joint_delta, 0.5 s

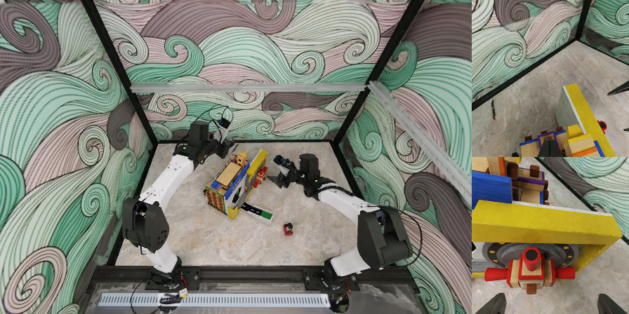R joints 15 88 54 2 -30 -31, 398 -111 171, 58 67 -46, 81 -55 21, 74. L joints -18 97 89 -21 29 10, 451 77 300, 59 -69 -42, -74 -67 7, 0. Camera -116 52 876, 65 1 -76, 0 -100 -1

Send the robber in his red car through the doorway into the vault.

R574425525259635703501 L502501514470506504500
